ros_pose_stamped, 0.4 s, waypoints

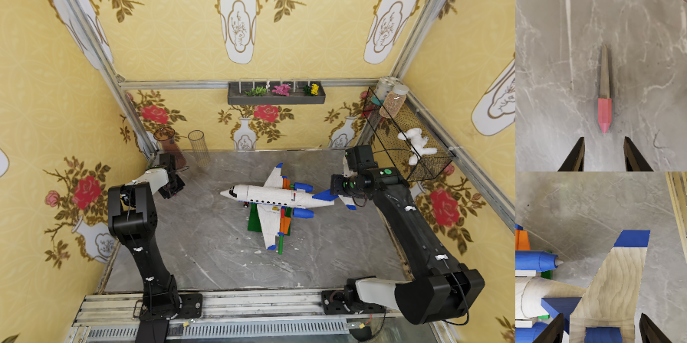R 310 -288 245, 50 -6 -86, -16 -99 -2, 65. L 449 397 49, 31 25 -92, 67 -74 3, 34. Camera -109 17 849, 64 -1 -77, -2 -100 0
right_pose: {position: {x: 0.3102, y: -0.2875, z: 0.2452}, orientation: {x: 0.962, y: -0.079, z: 0.263, w: 0.010}}
right_gripper: {position: 0.0655}
left_pose: {position: {x: 0.4495, y: 0.3972, z: 0.0489}, orientation: {x: -0.912, y: -0.357, z: -0.193, w: 0.059}}
left_gripper: {position: 0.0341}

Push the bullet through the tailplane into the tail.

right_pose: {position: {x: 0.3111, y: -0.2912, z: 0.2708}, orientation: {x: 0.956, y: -0.082, z: 0.281, w: 0.010}}
right_gripper: {position: 0.0665}
left_pose: {position: {x: 0.4651, y: 0.4081, z: 0.0176}, orientation: {x: -0.911, y: -0.353, z: -0.199, w: 0.077}}
